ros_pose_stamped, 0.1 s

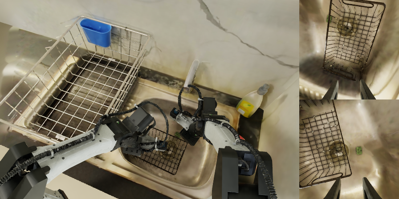R 313 -192 170, 25 29 -93, 81 -59 3, 34. L 246 -18 209, 19 -24 -95, -96 15 -24, 35. Camera 0 -60 948, 51 3 -86, 5 -100 0
right_pose: {position: {x: 0.3126, y: -0.1917, z: 0.1699}, orientation: {x: -0.874, y: -0.446, z: -0.177, w: 0.073}}
right_gripper: {position: 0.0345}
left_pose: {position: {x: 0.2458, y: -0.0178, z: 0.2093}, orientation: {x: 0.631, y: -0.760, z: 0.158, w: 0.003}}
left_gripper: {position: 0.0348}

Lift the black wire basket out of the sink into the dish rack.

right_pose: {position: {x: 0.3166, y: -0.1759, z: 0.1492}, orientation: {x: -0.847, y: -0.494, z: -0.177, w: 0.091}}
left_pose: {position: {x: 0.2471, y: -0.0304, z: 0.1732}, orientation: {x: 0.559, y: -0.814, z: 0.159, w: 0.018}}
left_gripper: {position: 0.0336}
